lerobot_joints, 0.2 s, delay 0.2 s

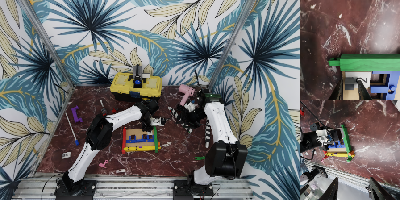R joints -5 88 82 -83 -29 5, 273 -244 204, 4 49 -87, -16 -86 -49, 47. L joints -46 138 115 -58 7 39, 332 -74 29, 1 -20 -98, -100 -6 0, 25. Camera -109 -63 898, 62 -1 -79, 0 -100 2
{"right_j1.pos": -4.9, "right_j2.pos": 88.0, "right_j3.pos": 82.2, "right_j4.pos": -83.0, "right_j5.pos": -29.2, "right_j6.pos": 5.2, "right_grip.pos": 52, "left_j1.pos": -46.4, "left_j2.pos": 137.5, "left_j3.pos": 115.5, "left_j4.pos": -58.2, "left_j5.pos": 6.8, "left_j6.pos": 39.1, "left_grip.pos": 28}

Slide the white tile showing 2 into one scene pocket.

{"right_j1.pos": -4.9, "right_j2.pos": 88.0, "right_j3.pos": 82.2, "right_j4.pos": -83.0, "right_j5.pos": -29.2, "right_j6.pos": 5.2, "right_grip.pos": 53, "left_j1.pos": -46.5, "left_j2.pos": 137.6, "left_j3.pos": 115.4, "left_j4.pos": -57.7, "left_j5.pos": 6.8, "left_j6.pos": 39.0, "left_grip.pos": 18}
